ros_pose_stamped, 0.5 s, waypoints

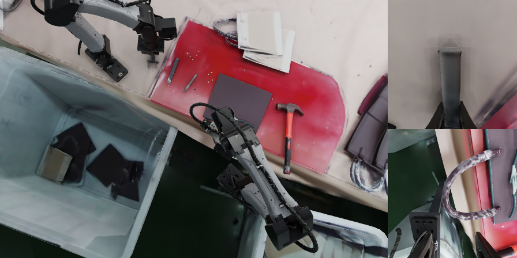R 68 -218 96, 4 2 -100, 100 9 4, 52. L 157 260 -2, -4 4 -100, 65 -76 -5, 19. Camera -80 -195 990, 12 11 -99, 68 -73 0
right_pose: {position: {x: 0.0684, y: -0.2185, z: 0.0960}, orientation: {x: 0.676, y: 0.737, z: 0.019, w: 0.007}}
right_gripper: {position: 0.0518}
left_pose: {position: {x: 0.1569, y: 0.2596, z: -0.0017}, orientation: {x: -0.937, y: -0.348, z: 0.011, w: 0.024}}
left_gripper: {position: 0.0187}

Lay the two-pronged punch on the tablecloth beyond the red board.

right_pose: {position: {x: 0.0586, y: -0.2179, z: 0.0845}, orientation: {x: 0.647, y: 0.763, z: -0.003, w: 0.004}}
right_gripper: {position: 0.0514}
left_pose: {position: {x: 0.1621, y: 0.2562, z: -0.0061}, orientation: {x: -0.939, y: -0.343, z: 0.001, w: 0.004}}
left_gripper: {position: 0.0000}
